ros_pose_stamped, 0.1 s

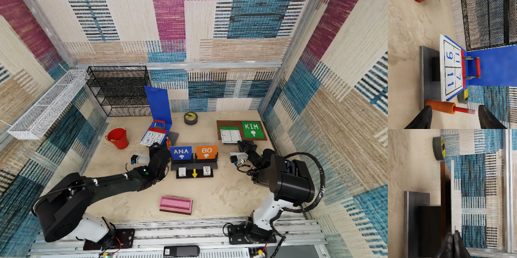R 404 -319 107, 90 44 -9, 10 -1 99, 4. L 367 133 127, 91 24 -33, 37 -13 92, 59. Camera -66 -59 784, 65 -1 -76, -3 -100 -1
right_pose: {position: {x: 0.4038, y: -0.3190, z: 0.1072}, orientation: {x: 0.408, y: 0.615, z: 0.582, w: 0.343}}
right_gripper: {position: 0.0038}
left_pose: {position: {x: 0.3667, y: 0.1327, z: 0.1270}, orientation: {x: 0.568, y: 0.586, z: 0.494, w: 0.299}}
left_gripper: {position: 0.0590}

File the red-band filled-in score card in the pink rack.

right_pose: {position: {x: 0.3933, y: -0.3158, z: 0.1349}, orientation: {x: 0.405, y: 0.621, z: 0.581, w: 0.336}}
right_gripper: {position: 0.0000}
left_pose: {position: {x: 0.3542, y: 0.1294, z: 0.1235}, orientation: {x: 0.451, y: 0.598, z: 0.557, w: 0.359}}
left_gripper: {position: 0.0598}
